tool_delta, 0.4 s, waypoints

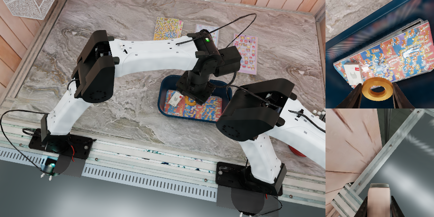R 453 571 -70, 34 81 -48, -88 9 -47, 30. L 100 653 346, 1 100 6, 81 2 -58, 45. Camera 725, 0 91 42, 100 0 0

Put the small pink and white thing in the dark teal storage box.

R497479436524496485495 L503505532498503500494
